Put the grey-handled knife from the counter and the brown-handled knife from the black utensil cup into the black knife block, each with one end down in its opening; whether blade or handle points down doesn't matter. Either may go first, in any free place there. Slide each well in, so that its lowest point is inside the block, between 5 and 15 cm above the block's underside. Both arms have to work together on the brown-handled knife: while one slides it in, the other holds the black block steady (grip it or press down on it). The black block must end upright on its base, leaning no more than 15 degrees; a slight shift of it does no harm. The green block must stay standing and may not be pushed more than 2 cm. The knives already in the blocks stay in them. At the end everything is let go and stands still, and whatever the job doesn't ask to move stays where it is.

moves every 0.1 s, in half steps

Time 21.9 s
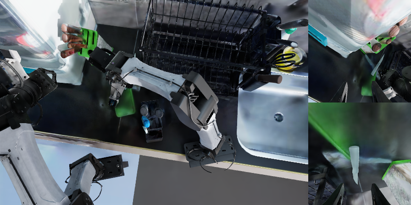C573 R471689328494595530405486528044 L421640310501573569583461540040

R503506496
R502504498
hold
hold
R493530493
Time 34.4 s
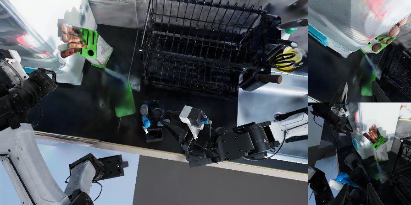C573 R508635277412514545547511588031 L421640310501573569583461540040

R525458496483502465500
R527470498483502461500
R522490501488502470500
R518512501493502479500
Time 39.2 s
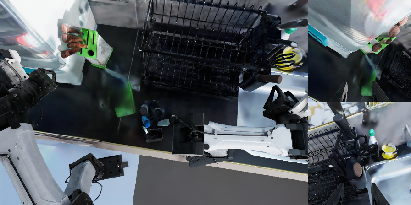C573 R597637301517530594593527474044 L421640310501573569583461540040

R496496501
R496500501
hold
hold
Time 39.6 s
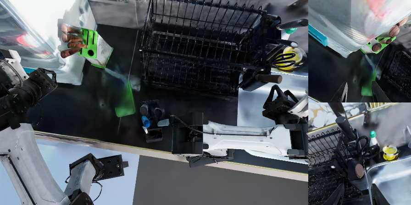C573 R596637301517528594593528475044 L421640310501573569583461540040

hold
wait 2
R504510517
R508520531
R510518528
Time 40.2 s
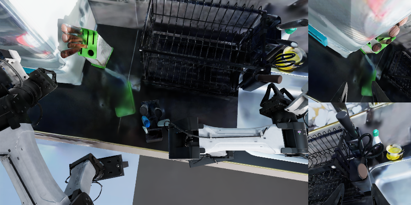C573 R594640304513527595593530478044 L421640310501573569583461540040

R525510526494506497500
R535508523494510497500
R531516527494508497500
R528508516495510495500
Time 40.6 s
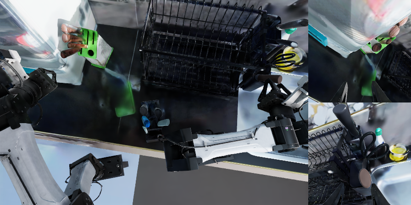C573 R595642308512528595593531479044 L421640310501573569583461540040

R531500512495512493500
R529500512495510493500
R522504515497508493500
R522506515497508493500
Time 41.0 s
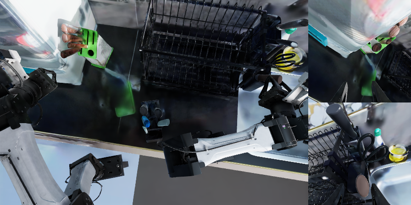C573 R596643311513529595592531478044 L421640310501573569583461540040

R522504515497508493500
R524502516497508492500
R523498509497508492500
R521500505497510492500
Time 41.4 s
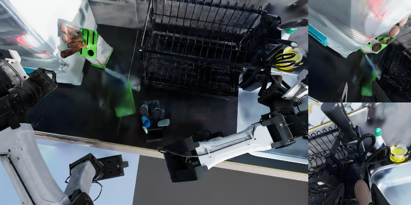C573 R597643313513529595592532478044 L421640310501573569583461540040

R520498501497508492500
R518498501497508492500
R516498500497506492500
R516498500497506492500
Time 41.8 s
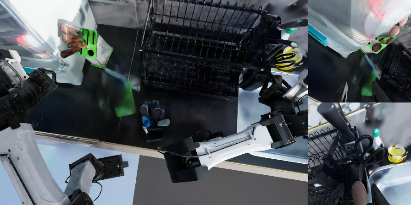C573 R598643313515529595592531477044 L421640310501573569583461540040

R512498500497504493500
R508498499
R504498501
hold
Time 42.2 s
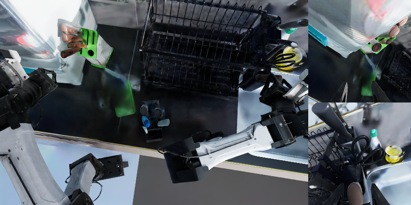C573 R599644313517530594592529474044 L421640310501573569583461540040

hold
R500496500
R500496500
R500496500
R500494500
R500494500
R500494500
R500494500
R498496500
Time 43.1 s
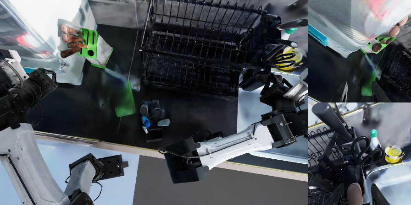C573 R599643313517530594593528474044 L421640310501573569583461540040

hold
hold
hold
R498500500500500500460 L500500500500500500460
R498500500500500500460 L500500500500500500460
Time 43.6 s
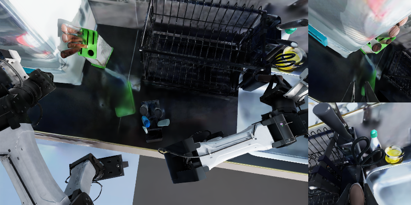C573 R599643313517530594593528474020 L421640310501573569583461540009

R498500500500500500479 L500500500500500500483
R500500500500500500482
R500500500500500502482
R500500500500500500482
R502474486
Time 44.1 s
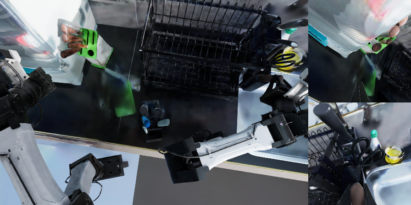C573 R599643313517529594593528474018 L421640310501573569583461540000

R506446475
R507426467
R501424466
R497434465501494506490
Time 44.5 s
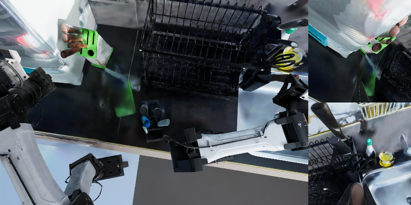C573 R603630308521529593593524471018 L421640310501573569583461540000

R491440466501492510490
R488438468499492508490
R486436470495490505490
R485442476495490505490
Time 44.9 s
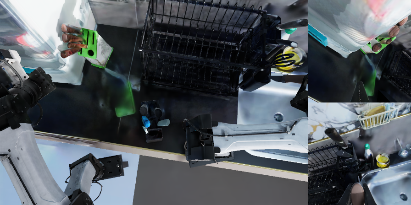C573 R605617302521532593593524471018 L421640310501573569583461540000

R481460493490488501490 L528510490499502496500
R477478507482488497490 L553518479497504490500
R474486514477488495490 L575528468496504485500
R480494511480492497490 L563524473496502487500
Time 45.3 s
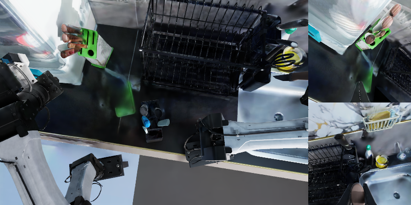C573 R603610303517538591596515476018 L428641308505572569583458537000

R488500510478496499490 L561528470492502485500
R492506511474500498490 L563536467488500482500
R491498517471500494490 L577546459487502480500
R495500509478504497490 L558538464488500484500
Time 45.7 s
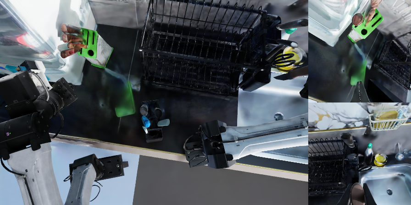C573 R600607306516547587598505479018 L439644303513572568581453534000

R495502507476506497490 L554534461488500484500
R493506507475506494490 L558538462486500482500
R484500514471504490490 L573548454485504480500
R491504507479508493490 L554540461486500484500
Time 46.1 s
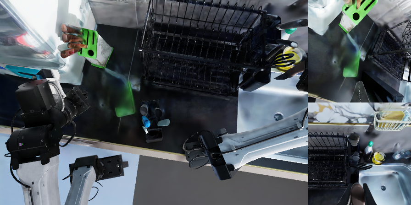C573 R597606308517554582598497481018 L448647299520572566579448532000

R484510500477510493490 L550538459488498482500
R474518496473508492490 L553540457488498482500
R458514500472504486490 L568548451487504480500
R473510494477508489490 L548534464488500484500
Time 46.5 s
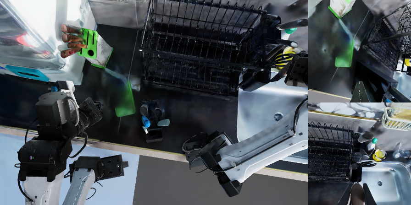C573 R588606311518562576598487488018 L459652291531572563576442529000

R468518485481508489490 L541532466488498484500
R460524484481504489490 L546534462488500482500
R437532487479494489490 L560542450489504478500
R459530488485500494490 L542532462490500482500
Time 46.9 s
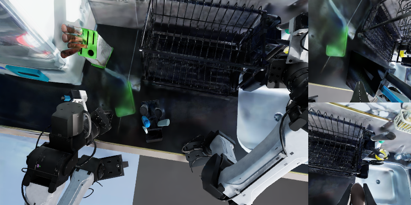C573 R576608309516566574598478499018 L468656284541571557572436527000

R469528489490502499490 L538530463490498482500
R468524495496500501490 L542532462489500480500
R447524504497488504490 L554540449487504476500
R465516505501494504490 L537530465490500482500
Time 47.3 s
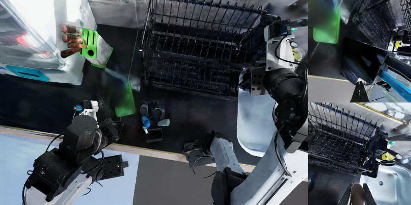C573 R566610307508568573597478510018 L476660276552569551567430526000

R469508506505496507490 L537528469491498480500
R466504509507492509490 L543530470491498477500
R448502513509482509490 L554536459490504474500
R444498510510480512490 L558538460488504472500
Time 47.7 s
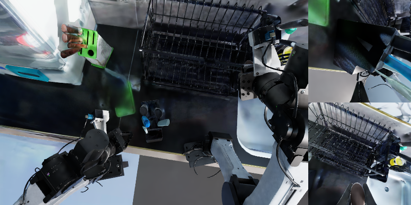C573 R558611306496567575596482521018 L485666269563565543561424525000

R443494506510480514490 L561534468488500470500
R447492506508482513490 L563534473490498468500
R439488499506478513490 L555528500494494475500
R432486494505472511490 L547524527497490481500
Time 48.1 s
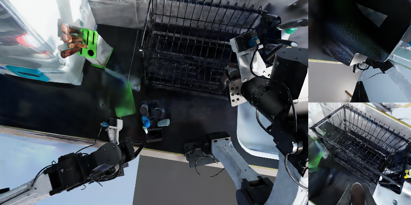C573 R546611303477564573591487540018 L494672263572559535553419526000

R452486497505482509490 L531512537500488488500
R455478489503482508490 L528522532501494492500
R452474483503480508490 L527528524501500494500
R460478486501482506490 L519528519
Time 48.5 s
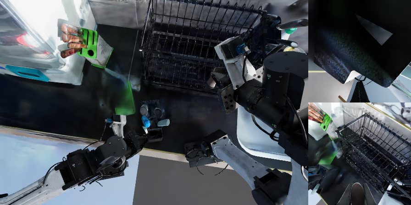C573 R536607298460562568581490557018 L497676269572557540549418530000

R458484482499480506490 L515534508
R457486478497480506490 L510534501503506496500
R460490482497482506490 L506532499
R464488481497484508490 L502520498
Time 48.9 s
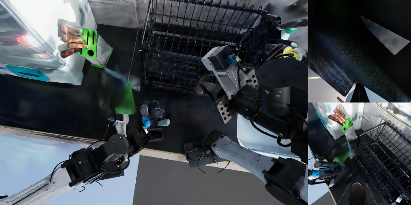C573 R529604292446560559570493571018 L499678270574554540546416528000

R472488484497490510490 L499522496
R463486478496484512490 L497522493499502506500
R473490490497492510490 L495522493499502506500
R480492495497498508490 L495522493499502506500
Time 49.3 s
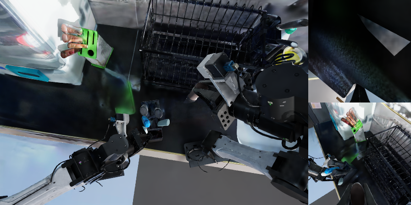C573 R525603287438559551562497578018 L500678270575553540545415528000

R479492495499496508490 L495522495497502508500
R477490493499494508490 L493520495497502508500
R482490497499498508490 L493520495497502508500
R484488502499500508490 L493520493497502508500
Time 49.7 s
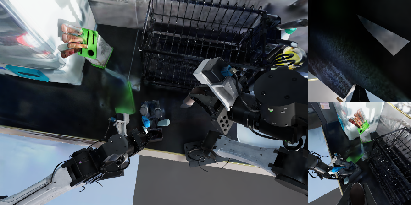C573 R523602284433559546557500582018 L500678270575553540545415527000

R484488502501500508490 L493520493495500507500
R482488499501500508490 L493520495495500507500
R480488497501498508490 L493520495495500507500
R485488506501504508490 L493518495495500507500
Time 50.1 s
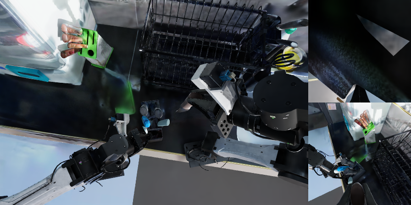C573 R521602281430558541552502586018 L500678270575552540545415526000

R490488515501508508490 L493518495495500507500
R491488517501510506490 L493520495495500507500
R490488515503508507490 L493520495495500507500
R488488512503506507490 L493518495495500507500
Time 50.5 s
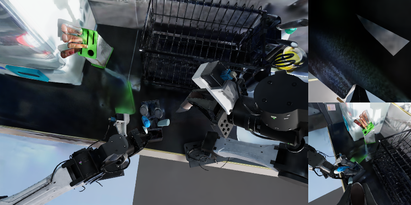C573 R521602282430558542553503585018 L500678270575552540545415526000

R488490512503506507490 L493518495495500507500
R490492513501506504490 L493518495495500507500
R492496511 L493520495495500507500
R493500507 L493520495495500507500
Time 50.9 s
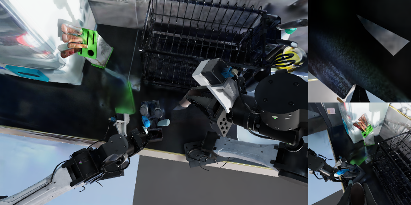C573 R520600283429555544554503584018 L500678270575552540545415526000

R495502503 L493518495495500507500
L493518495495500507500
L493518495495500507500
L493518495495500507500
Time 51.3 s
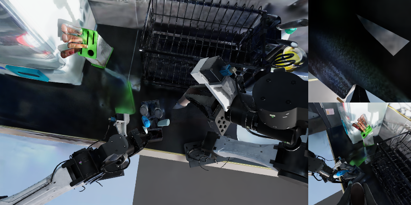C573 R520600283430555544555503583018 L500678270575552540545415526000

L493520495495500507500
L493518495495500507500
L493518495495500507500
L493518495495500507500
R490498484497494506490 L491522495495500507500
R478492469492490513490 L491526493495500507500
R474494454490484513490 L489528492495500507500
R479492452490486513490 L487530492495500507500
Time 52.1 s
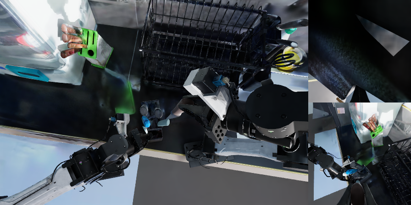C573 R515600276423555533544507590018 L500678271576551541544414526000

R478498456501488506490 L487532490495500509500
R474506458512490502490 L485534490495500509500
R468510469528494500490 L485534490492500511500
R464514487542500502490 L485534490492500511500
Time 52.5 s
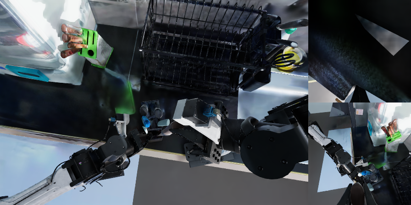C573 R511601265417552520527506596018 L500678271576550541543413525000

R468526510538504503490 L485534490492500513500
R473532520525502508490 L485534490492500513500
R486532528513504510490 L485534490492500513500
R491530523505500511490 L485534490492500513500
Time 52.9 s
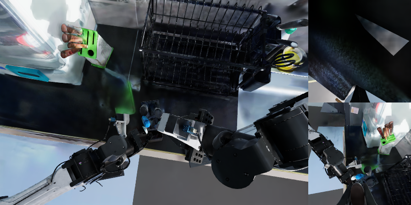C573 R506611267419550530529490595018 L500678271576550541543413525000

R492528515501496508490 L485534490492500513500
R486536510501496504490 L485534490492500513500
R487532504501494504490 L485534490492500513500
R490526501501494504490 L485534490492500513500
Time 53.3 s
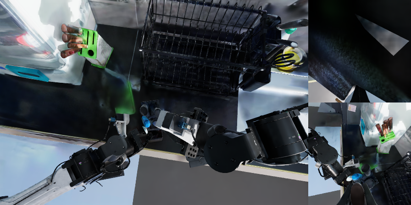C573 R505618270419550532531489594018 L500678271576550541543413525000

R492518501499494506490 L485534490492500513500
R492516501499494506490 L485534490492500513500
R494518501499496504490 L485534490492500513500
R492518499499494504490 L485534490492500513500
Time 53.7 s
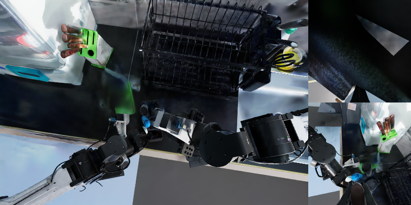C573 R504624270419549532531489595018 L500678271576550541543413525000

R492518499499494506490 L485534490492500513500
R490520501499494506490 L485534490492500513500
R488528502501494508490 L485534490492500513500
R484536502501494508490 L485534490492500513500
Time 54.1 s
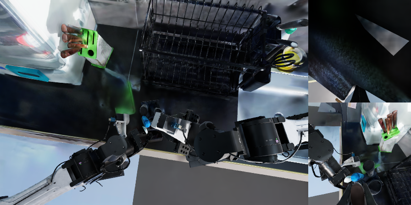C573 R502630271419549532531490595018 L500678271576550541543413525000

R483546504501494506490 L485534490492500513500
R483544504501494508490 L485534490492500513500
R487548506499496506490 L485534490492500513500
R491554507500496502490 L485534490492500513500
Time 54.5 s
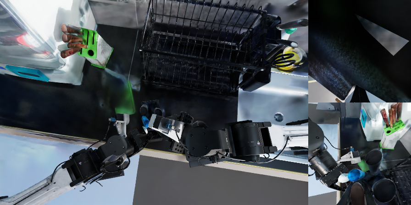C573 R501642273420550532531489594018 L500678271576550541543413525000

R492530503 L485534490492500513500
R494510499 L485534490492500513500
R496492497501496504490 L485534490492500513500
R498490498501496504490 L485534490492500513500
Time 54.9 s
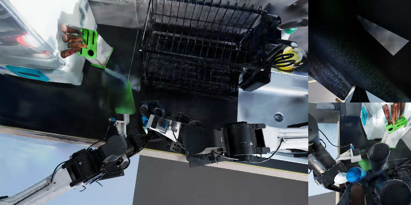C573 R500645273420550532531489595018 L500678271576550541543413525000

R500492498 L485534490492500513500
R500492498 L485534490492500513500
R500494498 L485534490492500513500
L485534490492500513500
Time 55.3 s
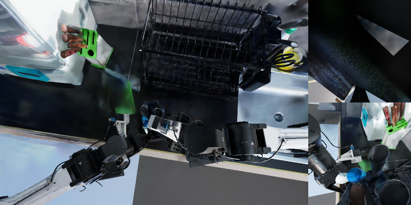C573 R500644273419549531530489595018 L500678271576550541543413525000

L485534490492500513500
L485534490492500513500
L485534490492500513500
R500500500500500502514 L485534490492500513500
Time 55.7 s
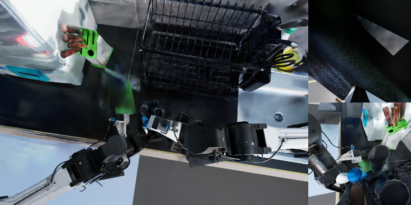C573 R500644273419549531529489595019 L500678271576550541543413525000

R500500500500500502510 L485534490492500513500
R500500500500500500508 L485534490492500513500
L485534490492500513500
R502506500 L485534490492500513500
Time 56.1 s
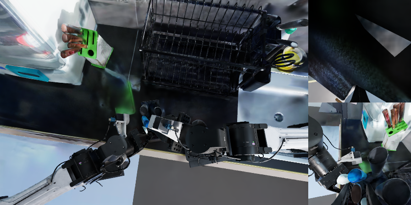C573 R500643273418547531529490595028 L500678271576550541543413525000

R502506500 L485534490492500513500
R502506500 L485534490492500513500
R513488496 L485534490492500513500
R526468490 L485534490492500513500
R537446485 L485534490492500513500
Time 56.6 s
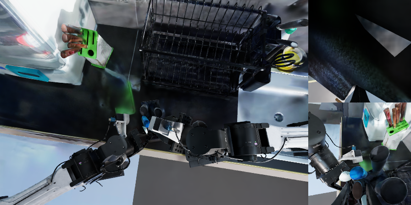C573 R501641271418549529527489596028 L500678271576550541543413525000

R542434486 L485534490492500513500
R546440492500508500500 L479510489492500513500
R549450499501512496500 L472486486492500513500
R550454501501514494500 L453470479492500513500
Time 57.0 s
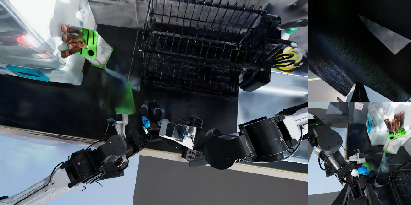C573 R506630266415547525523491597028 L498678269574553540546415526000

R550452505503516494500 L441458473493500509500
R540472516503518494500 L449456478
R530490529505520497500 L464454483
R523504538507520497500 L480456487505504495500
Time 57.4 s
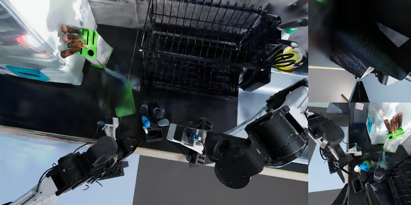C573 R510625264416549525524491597028 L490678266570560538552420531000

R516500529504514499500 L487452492507502491500
R511498520504510501500 L492444497510502487500
R510496518502508500500 L494438499510502483500
R508496513502506500500 L494436501510500483500
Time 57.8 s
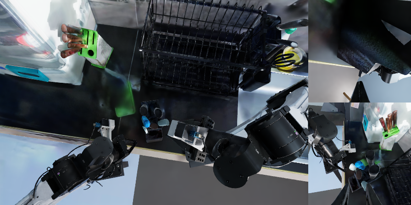C573 R511626266418549530528489595028 L486678264569563536554422533000

R505494507 L498438502512502484500
R503494505 L506440501512504484500
R502496502 L509444505512502484500
L511444508514502484500
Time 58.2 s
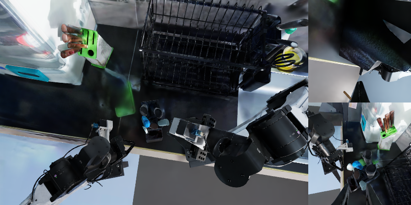C573 R512625268419549531530489595028 L485678263569564535554423533000

L511442510514500484500
L513440510515500482500
L511448510512500484500
L509466507510500489500
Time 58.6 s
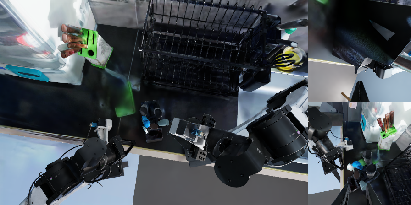C573 R512625268419549531530489595028 L485672264572558538550419530000

L507482507505500493500
L503490505
L504494503
hold
